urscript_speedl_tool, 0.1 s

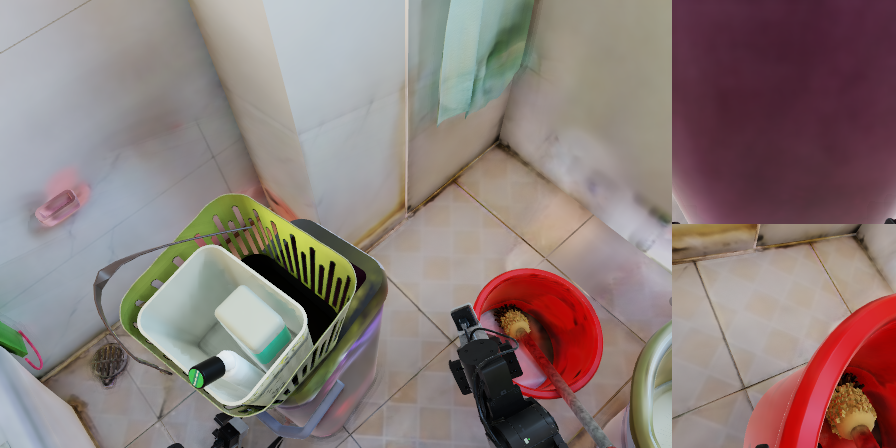R 141 1006 314, -1 62 78, 93 -28 24, 19. L -265 1193 218, 65 15 74, 75 -3 -66, 91. Camera 1306, -9 87 48, 99 10 0

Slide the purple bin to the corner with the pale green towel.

speedl(in_tool([0.000, 0.000, 0.000, 0.00, 0.00, 0.00]), a=5) # right
rq_move(255) # right
speedl(in_tool([0.000, 0.030, 0.006, 0.08, -0.15, 0.07]), a=5) # left
rq_move(0) # left
